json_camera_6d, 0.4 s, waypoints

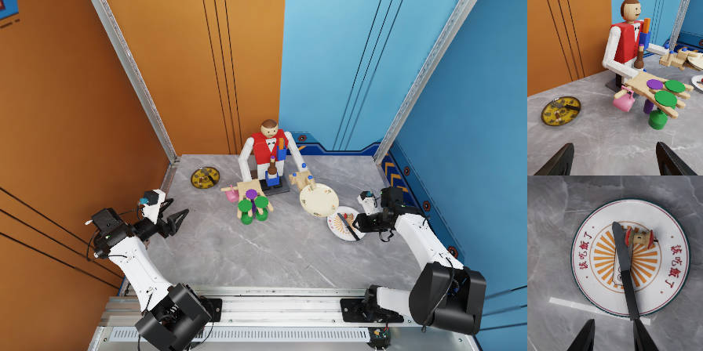R 374 193 849, -20 31 93, 98 1 21, 33. L -279 102 702, 55 -46 70, 82 44 -37, 71. Camera 885, -1 -64 -77
{"right": {"position": [0.374, 0.193, 0.849], "rotation": [-0.058, -0.951, 0.303, 0.978, 0.007, 0.209], "gripper": 0.033}, "left": {"position": [-0.279, 0.102, 0.702], "rotation": [0.138, -0.775, -0.617, 0.821, 0.438, -0.366], "gripper": 0.071}}

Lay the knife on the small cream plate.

{"right": {"position": [0.385, 0.207, 0.876], "rotation": [-0.294, -0.902, 0.317, 0.943, -0.220, 0.248], "gripper": 0.034}, "left": {"position": [-0.279, 0.102, 0.702], "rotation": [0.137, -0.776, -0.615, 0.821, 0.436, -0.368], "gripper": 0.071}}
